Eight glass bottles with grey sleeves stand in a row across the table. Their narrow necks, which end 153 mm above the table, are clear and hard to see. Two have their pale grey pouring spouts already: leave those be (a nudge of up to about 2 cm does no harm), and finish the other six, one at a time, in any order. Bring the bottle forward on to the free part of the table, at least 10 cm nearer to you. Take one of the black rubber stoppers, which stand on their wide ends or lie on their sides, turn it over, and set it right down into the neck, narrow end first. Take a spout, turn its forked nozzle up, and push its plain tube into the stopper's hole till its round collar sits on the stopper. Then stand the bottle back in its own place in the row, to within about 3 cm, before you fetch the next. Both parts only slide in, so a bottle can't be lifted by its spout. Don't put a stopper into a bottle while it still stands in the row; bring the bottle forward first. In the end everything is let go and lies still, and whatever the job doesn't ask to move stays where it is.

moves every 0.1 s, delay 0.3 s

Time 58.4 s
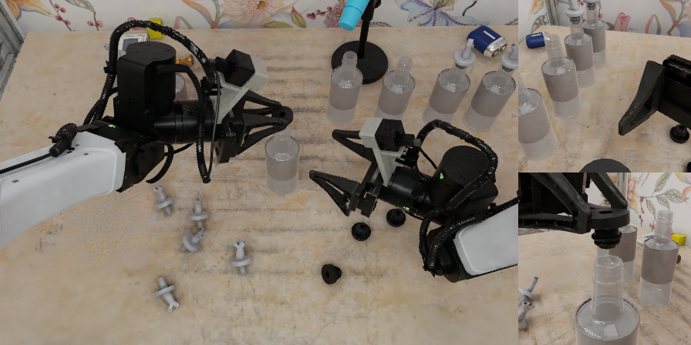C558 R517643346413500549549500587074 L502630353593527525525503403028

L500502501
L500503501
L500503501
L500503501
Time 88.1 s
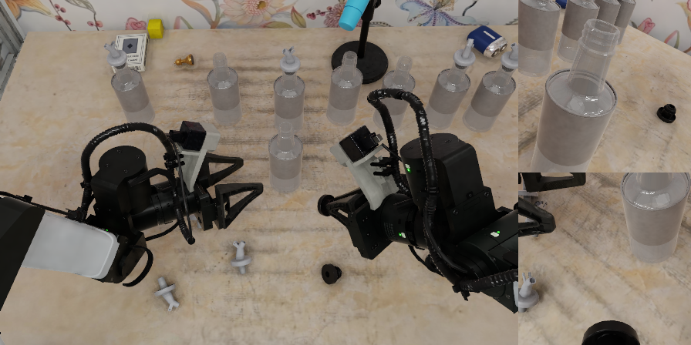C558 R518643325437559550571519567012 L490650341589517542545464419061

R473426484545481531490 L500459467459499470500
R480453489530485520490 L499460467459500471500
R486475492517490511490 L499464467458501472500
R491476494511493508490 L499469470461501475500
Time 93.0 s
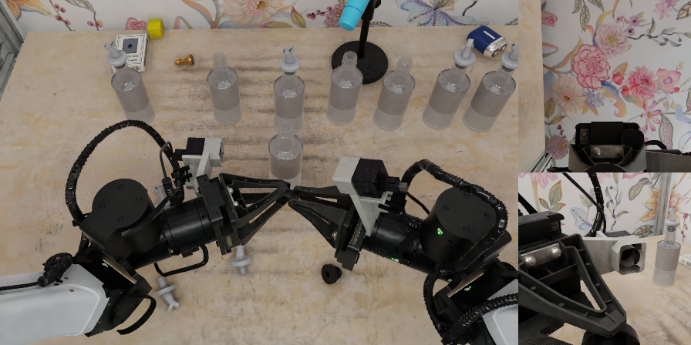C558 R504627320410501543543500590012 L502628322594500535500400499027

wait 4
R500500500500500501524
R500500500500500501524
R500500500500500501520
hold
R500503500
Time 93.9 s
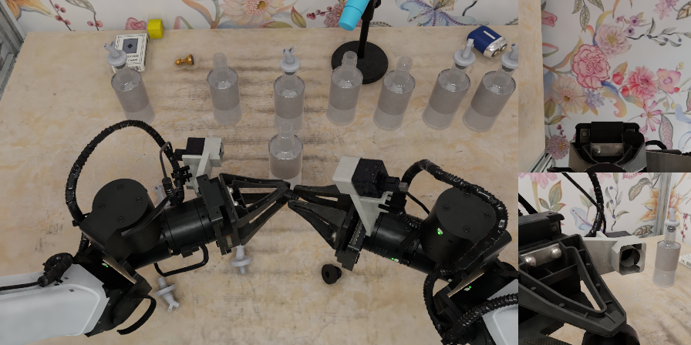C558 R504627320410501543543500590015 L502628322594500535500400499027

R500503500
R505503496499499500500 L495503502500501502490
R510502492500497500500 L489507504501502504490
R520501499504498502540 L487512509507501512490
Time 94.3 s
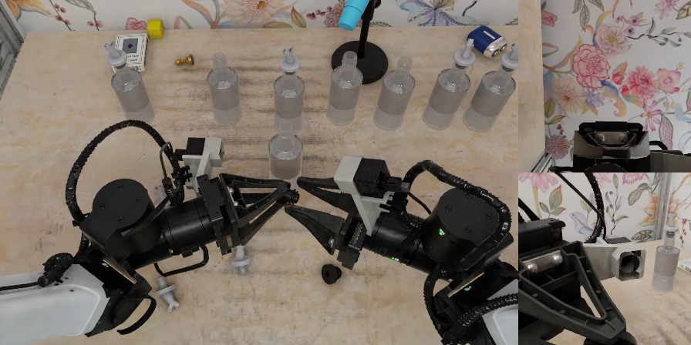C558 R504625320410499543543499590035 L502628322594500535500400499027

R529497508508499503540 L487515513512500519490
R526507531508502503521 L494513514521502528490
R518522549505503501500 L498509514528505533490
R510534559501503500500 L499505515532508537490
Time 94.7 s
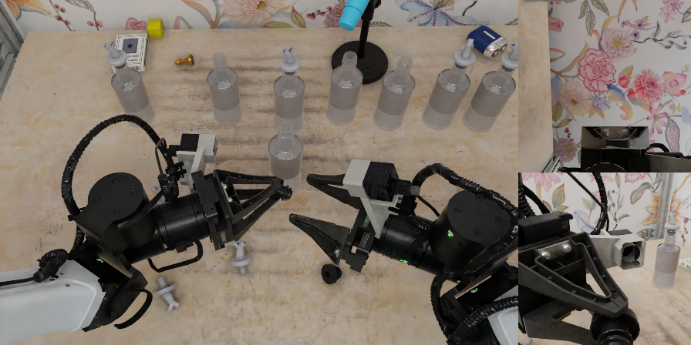C558 R507626319409499542542499591053 L500629324593502536503400498027

R507529561502503500500 L498507515533510538490
R505521544500502500500 L497509514532512539490
R504520529497502499500 L496511513531514539490
R502513512496501499500 L496514514529517539490
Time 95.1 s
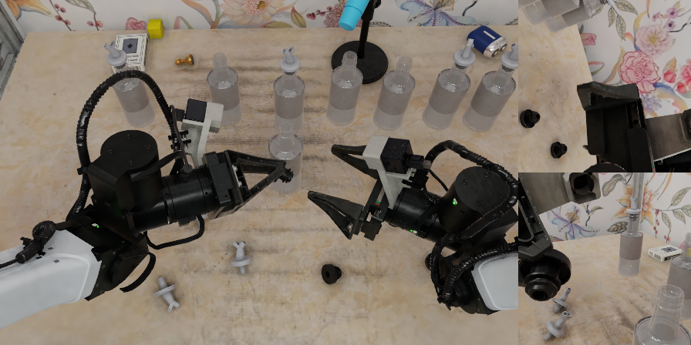C558 R515636336412499548548498588074 L501628331591518537531410468027

R502509506497500499500 L495519515527519540490
R502506503 L495522514525522540490
R502506503 L494521511524524539490
R502507503 L493518510523527536490
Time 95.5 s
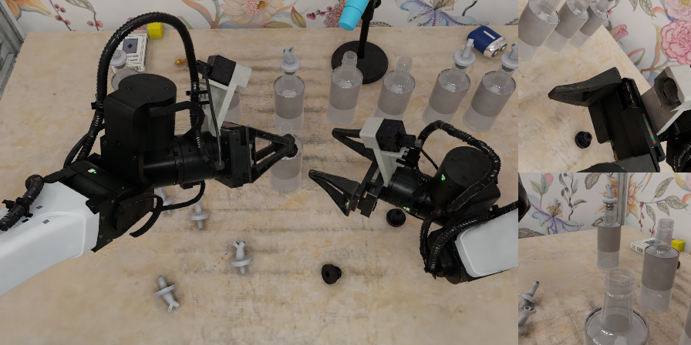C558 R516641345413499549549498587074 L503624338587534535549442435027

R502507503 L493516510522528535490
R501507503 L494513510519527530490
R501506502 L495510510516525526490
R500504501 L494512506509517518490
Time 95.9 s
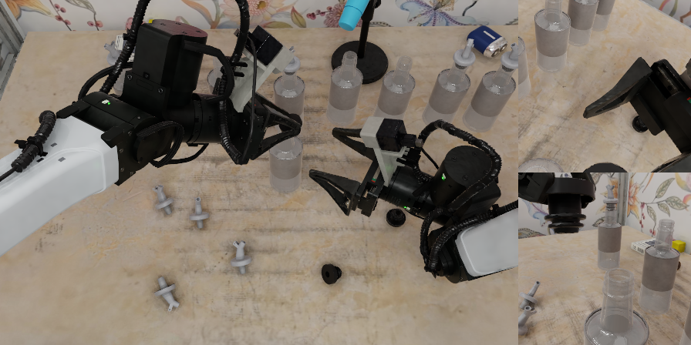C558 R516641345413499549549498587074 L505623345581550531547476415027

L493513504503510512490
L490522501496504508490
L489526502493501506490
L490525501493500504490
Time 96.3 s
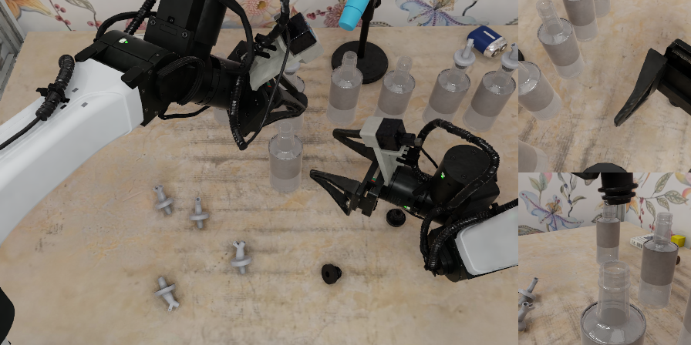C558 R517642346413500549549499587074 L507622352574562525527508404027

L491521500493500503490
L493514498495500502490
L494511496495500502490
L494509496496500502490
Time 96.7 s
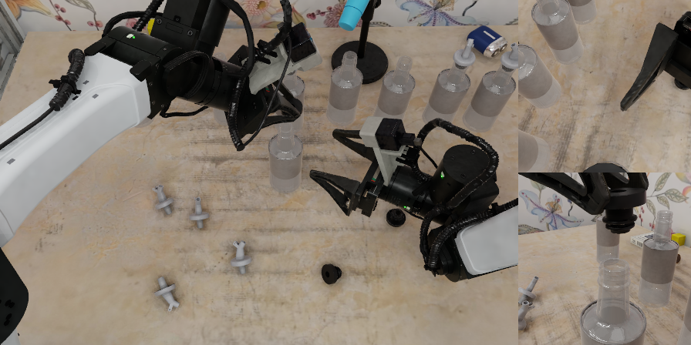C558 R517642346413501549549500587074 L506627354571566523525507403027

L494509496496500502490
L495509496496500501490
L495509496495500501490
L495509496496500501490
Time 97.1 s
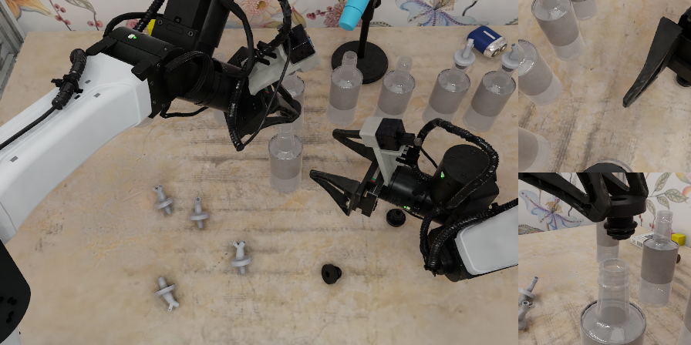C558 R517642346413501549549500587074 L506628354571567523525507403027

L497508496496501501490
L499506496497501500490
L500505496
L501503497
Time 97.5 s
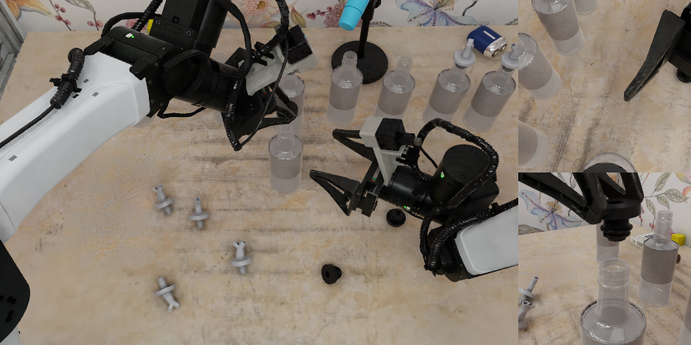C558 R517642346413501549549500587074 L504628354570568523526506403027

L501501498
hold
hold
hold
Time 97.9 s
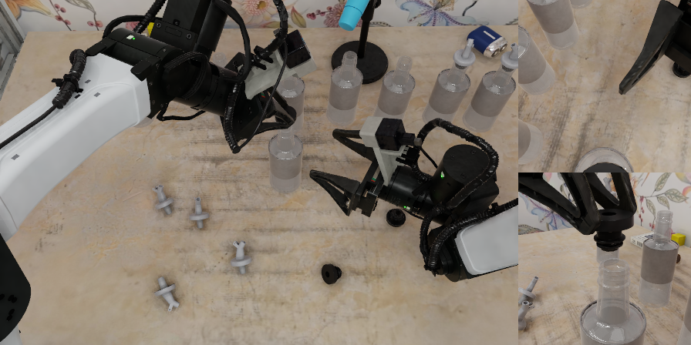C558 R517642346413501549549500587074 L504630353570569521525504403027

hold
L500502502
L499503504500499501490
L499504505
L499505505
L499502505
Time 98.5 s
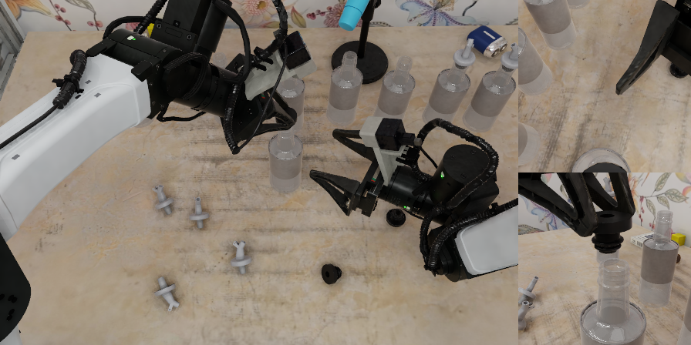C558 R517642346413501549549500587074 L504630353570568520524503403027

L500500504
L500499504
L500499503
L500499503
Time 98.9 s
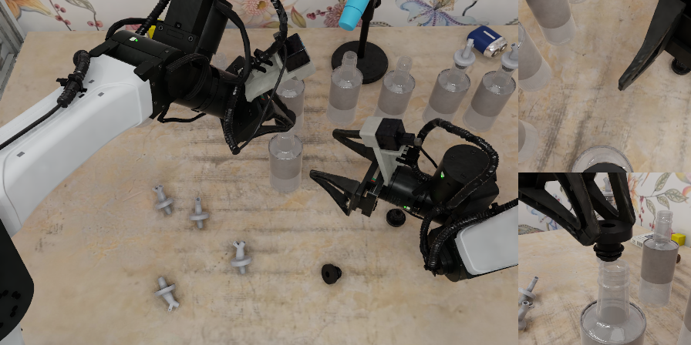C558 R517642346413501549549500587074 L504632353570569519525502403027

L500499503
L500499503
L500499503
L500499503
L500500502
L500499502
L500499502
hold
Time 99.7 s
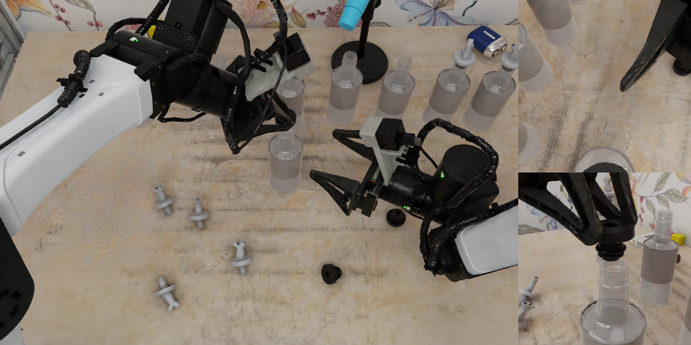C558 R517642346413501549549500587074 L504632354570569520525502403027

hold
hold
hold
L500498500
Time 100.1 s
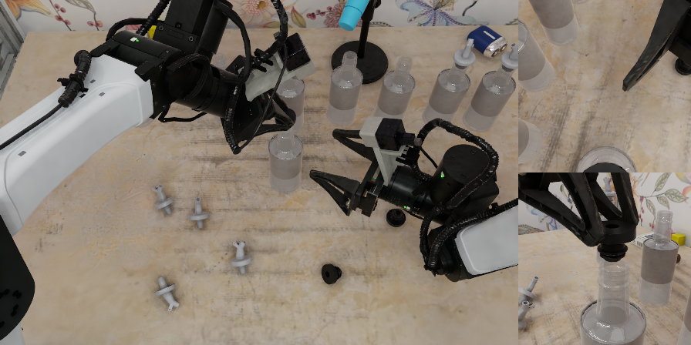C558 R517642346413501549549500587074 L504632354569569520525503403027

L500498500
L501500500499500500490
L500502500
L501508501497500501490
L500514500496500501490
L500516500495500502490
L500515499496500502490
L499509498497500501490
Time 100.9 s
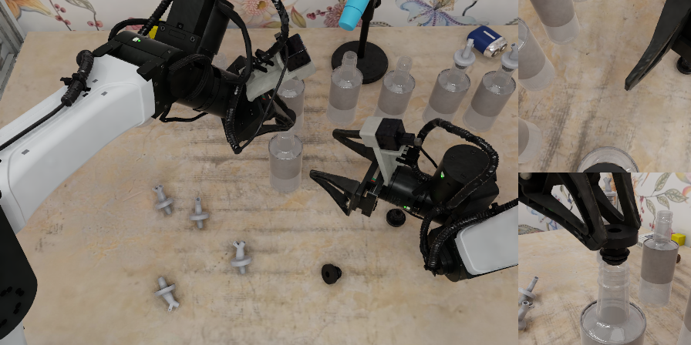C558 R517642346413501549549500587074 L504633355569570520525502403027

L499504498
L499502497
L499502497
L499502497
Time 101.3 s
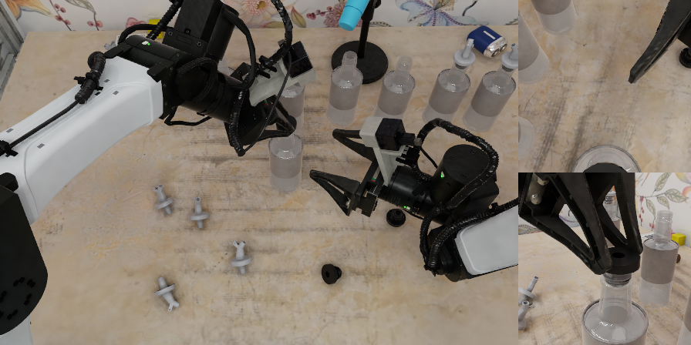C558 R517642346413501549549500587074 L504637355568571518525500403027

L499502497
L499502497
L499502497
L499501497
L499502497
L499502497
L499501498
L500500498
L499500498
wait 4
R503497499 L500500499499500500529
R505494498499499500500 L500500499499500500529
R508489497 L500500500500500500522
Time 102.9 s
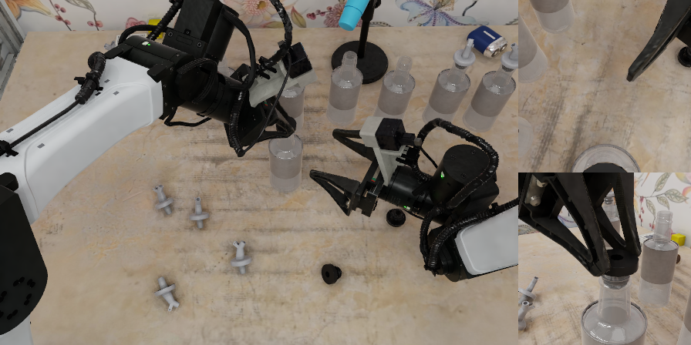C558 R517642346413501549549500587074 L504638355568571517525499403027

R509485496500500500500 L501499501
R506485495 L495493498500500500500
R502490495 L489487494499501500500
R500498495 L480478491497498501500
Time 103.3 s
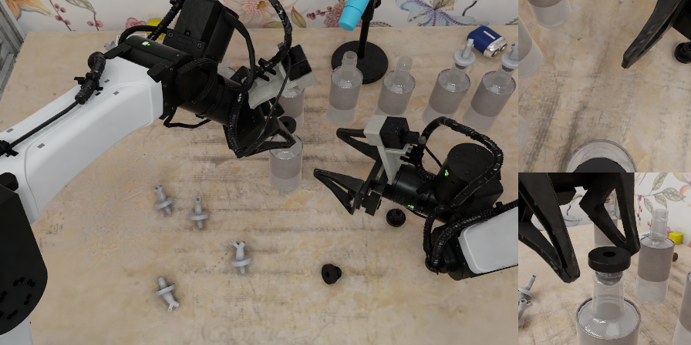C558 R519642347413501550550500587074 L504638354567572516525498403055

R500501495 L474468490496495501500
R500500495 L473473489490486503500
R500500495 L474482489485477506500
R500499495 L473499487478468510493
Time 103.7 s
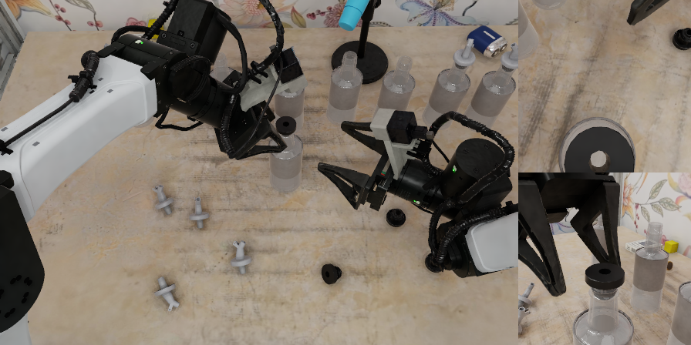C558 R519638347413499550550498587074 L500640353565574514527494404055

R500498497 L470512485474462514493
R500498498 L468517484474458516495
L466519483475456517500
L464521482477454519500
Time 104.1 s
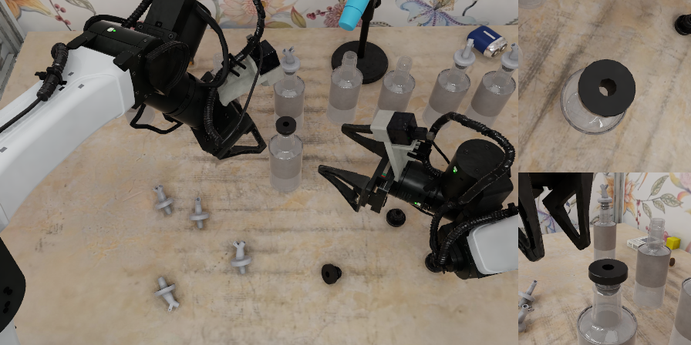C558 R520639346413501550550500587074 L492637349559580513543483411053

L464522480478454520500
L465523479481454522500
L464524480483454523500
L466526480486457523500
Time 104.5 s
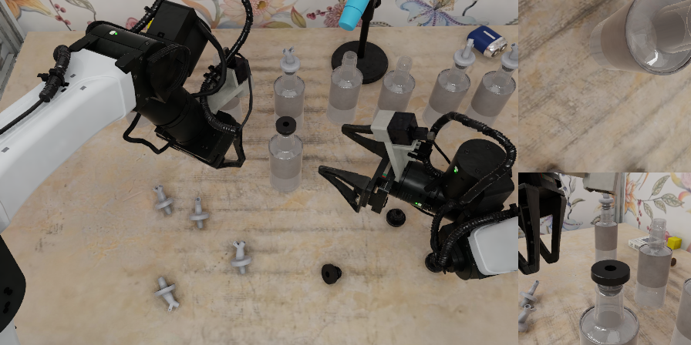C558 R520639345413501549549500587074 L481645345537593509580474446048

L468528481488460523500
L476524485491471519500
L484520489493482514500
L490513494496490510500
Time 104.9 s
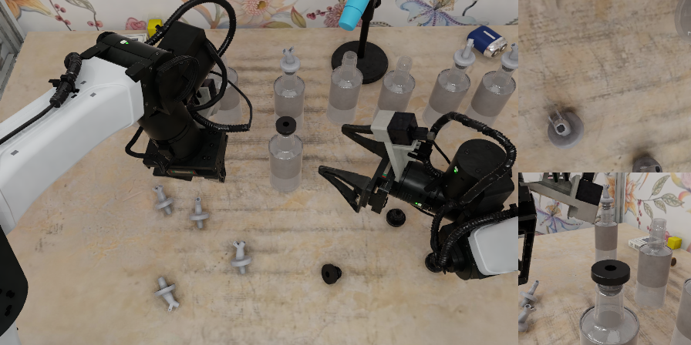C558 R520639345413501549549500587074 L472651340516599505598485487048

L492509495497495507500
L494507496498497506500
L495507496498498506500
L495506496498499505500
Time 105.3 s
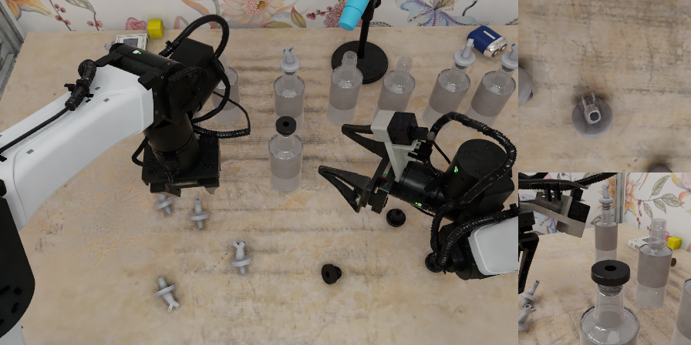C558 R520639345413501549549500587074 L469655337506600501600494505048

L495506496498499505500
L496506497498499504500
L497505497498499504500
L498503498
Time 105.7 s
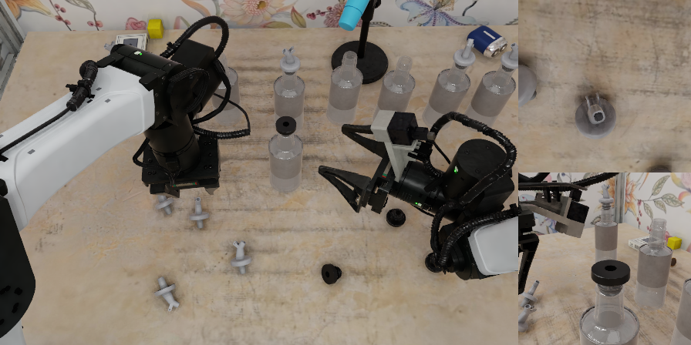C558 R520639345413501549549500587074 L468655337504600501600496507048

hold
hold
L500498501
L501498501
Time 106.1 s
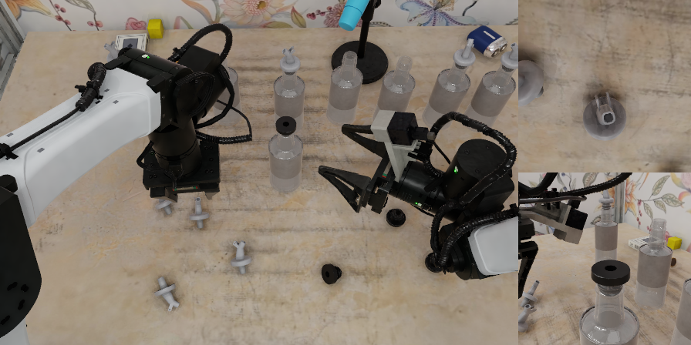C558 R520639345413501549549500587074 L467657336500600499600500508048

L501498501
L501498502
L501498502
L501498502
L501498502
L501498502
L502499503502500498500
L503501504503499498500
L504512506503499498500
L505522507504500497500
L503534504502500498500
L502540502
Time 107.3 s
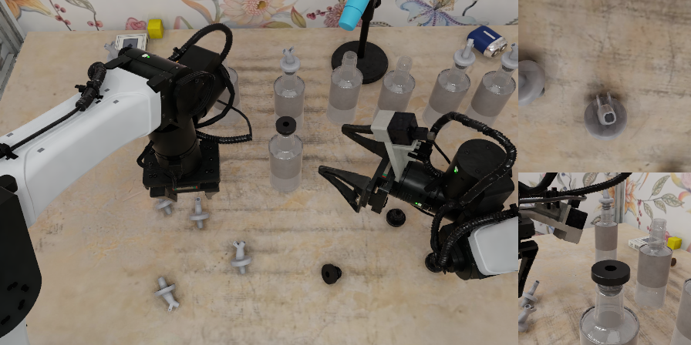C558 R520639345413501549549500587074 L467657336500600500600500508048

L502539501
L501535500500500499500
L501525499
L501517499500500500500
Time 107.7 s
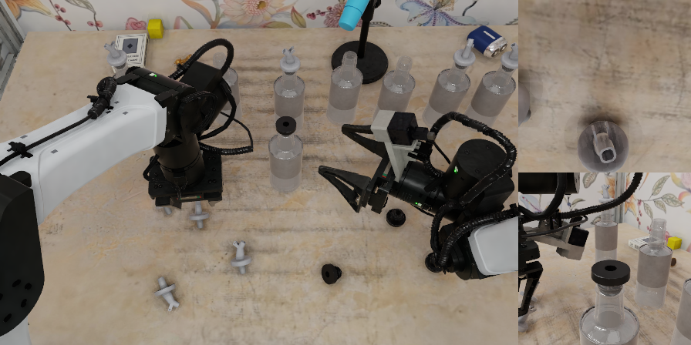C558 R520639345413501549549500587074 L467666337500600501600500508048

L501511498
L501508498
L500507498
L500507497
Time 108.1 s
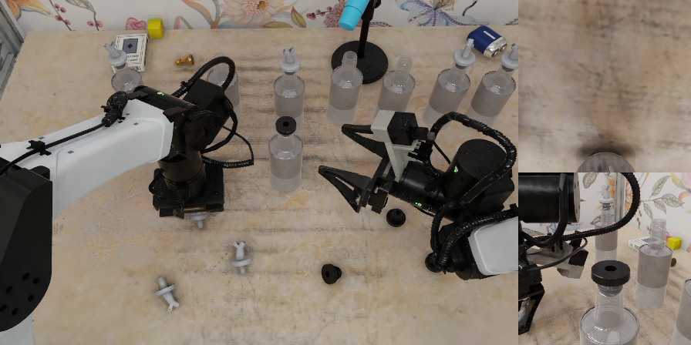C558 R520638345413501549549500587074 L467672336500600500600500509048

L500507497
L500507497
L500505498499500500464
L500502499499500500464
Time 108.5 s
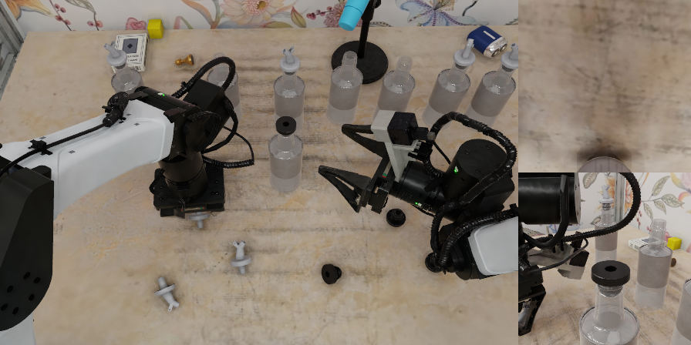C558 R520638345413501549549500587074 L467672336500600501600500509048

L500500500500500499480
L500500500500500499481
L500500500500500499481
hold
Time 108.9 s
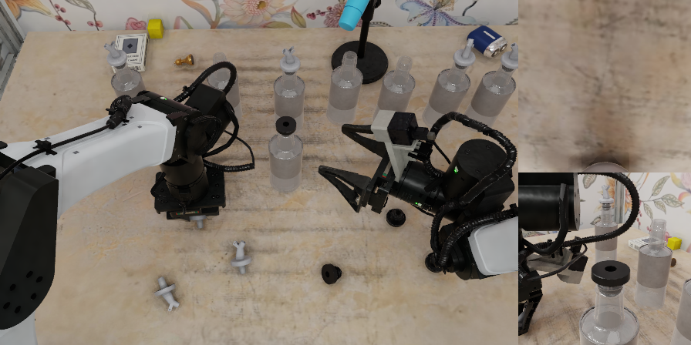C558 R520638345413501549549500587074 L467674336500600500600500508032

L499488495498502499490
L499476490496504499490
L508450495499512494490
L517424502504519488490
L530411515514528480490
L538410519520535475490
L541421520525540475490
L543430523528542476490
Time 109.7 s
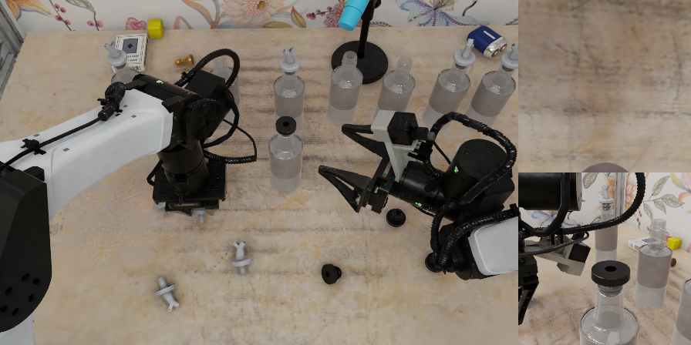C558 R520638345413501549549500587074 L470664336505600499600495499032

L544434525532542477490
L545430529537542476490
L544429528541541477490
L542428527543540478490
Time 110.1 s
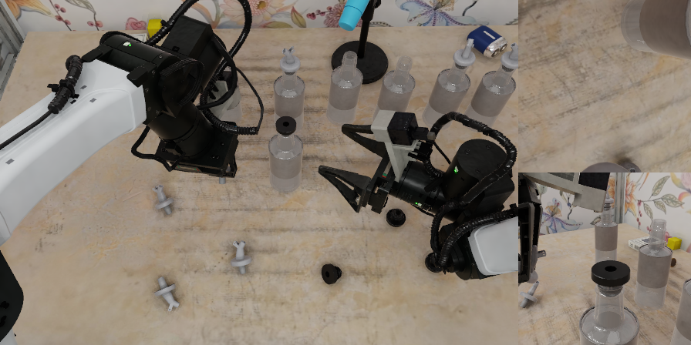C558 R520638345413501549549500587074 L480647341527596510592477468032

L540431525545539479490
L539435522546538481490
L536441519546535482490
L533448515545533484490
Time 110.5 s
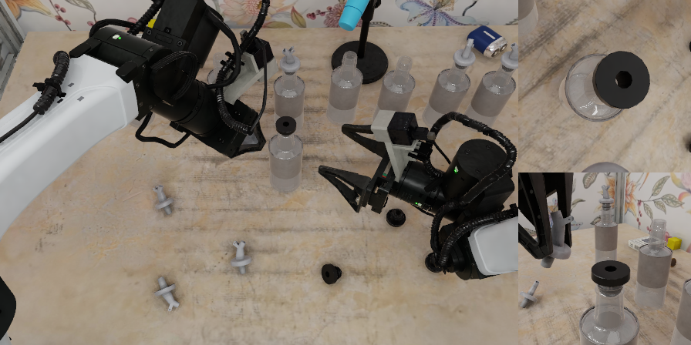C558 R520638345413501549549500587074 L493635348554582520564475427032

L526458510537526487490
L520463507530520489490
L513472505520512492490
L507480503512507495490
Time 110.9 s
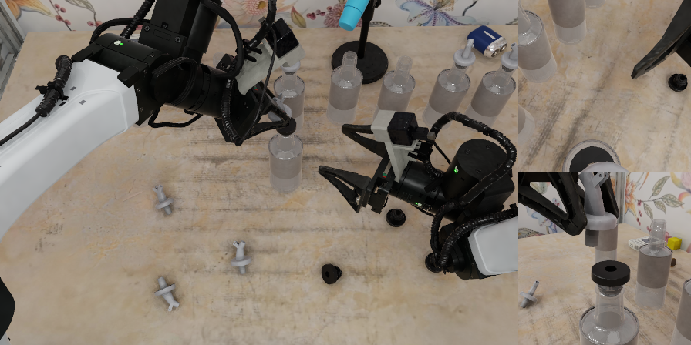C558 R520638345413501549549500587074 L503627353572565524536495407032

L503487503507504497490
L501493503505503497490
L500498504503503498490
L499502505502502498490
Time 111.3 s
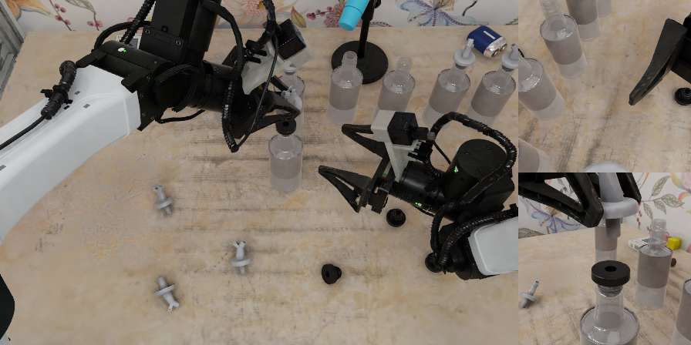C558 R520638345413501549549500587074 L506625354577559525527506404032

L498505503500502499490
L497507498497502500490
L498502497
L499498498
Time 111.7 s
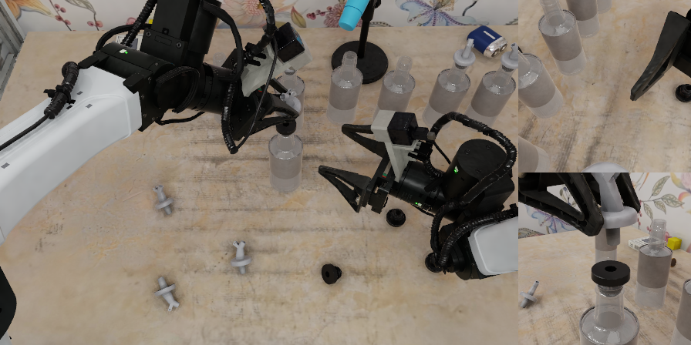C558 R520638345413501549549500587074 L505627355577559524526505404032

L500496499501503499490
L501495500502503498490
L501494500502503498490
L501493501502502498490
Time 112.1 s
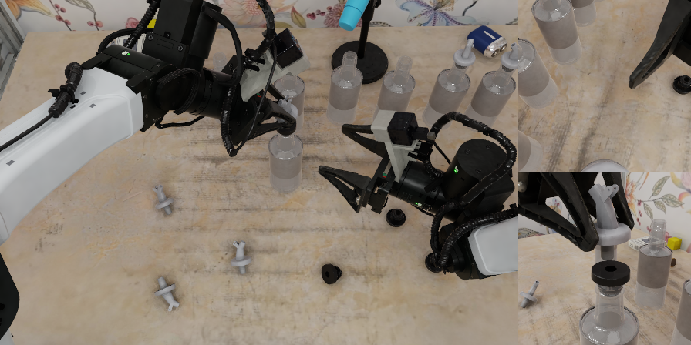C558 R520638345413501549549500587074 L504630354576561523527503404032

L501493501502502498490
L501494501
L501494501
L501495502
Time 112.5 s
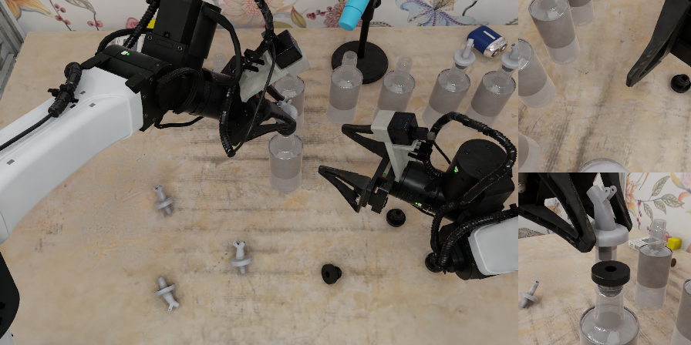C558 R520638345413501549549500587074 L504630354576561522526502403031

L501495502
L501495502
L501495502
L501496502
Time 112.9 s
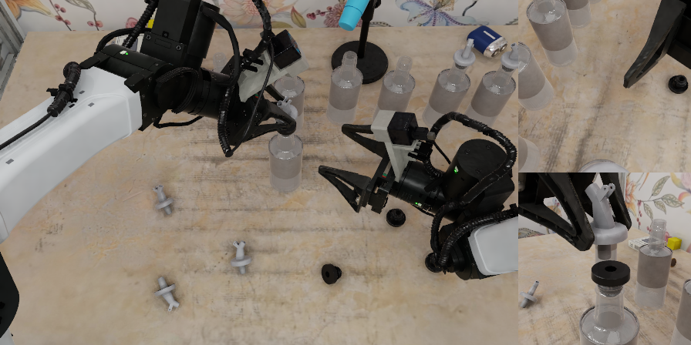C558 R520638345413501549549500587074 L504630353577561521524502403031

L500498501
hold
hold
hold
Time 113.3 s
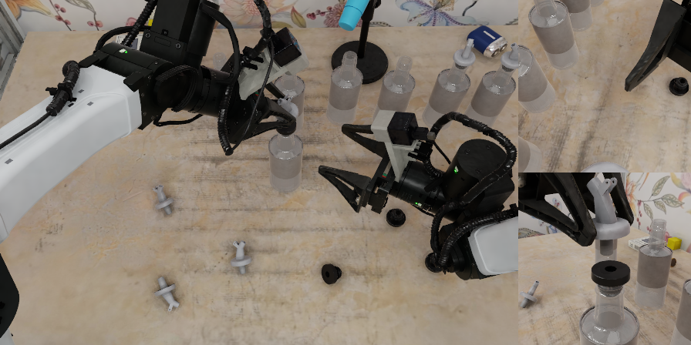C558 R520638345413501549549500587074 L505629354577560521524503403031

L500503502
L500506503499499501490
L500508503
L500510503
L499508503
L499506502
L499505502
